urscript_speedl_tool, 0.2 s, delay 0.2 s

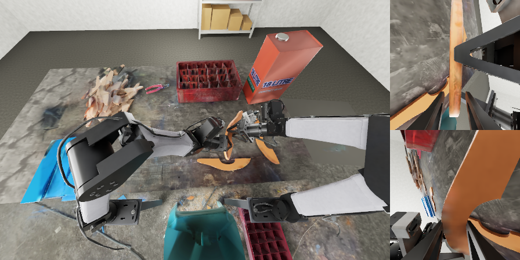R 187 538 271, -67 70 26, 65 72 -25, 39. L 157 550 210, 76 64 13, 65 -71 -26, 39. Camera 683, 2 89 46, 100 -2 0

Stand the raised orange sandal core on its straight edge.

speedl(in_tool([0.000, 0.000, 0.000, 0.00, 0.00, 0.00]), a=5) # right
rq_move(255) # right
speedl(in_tool([0.004, -0.001, 0.002, -0.01, 0.00, 0.01]), a=5) # left
rq_move(255) # left
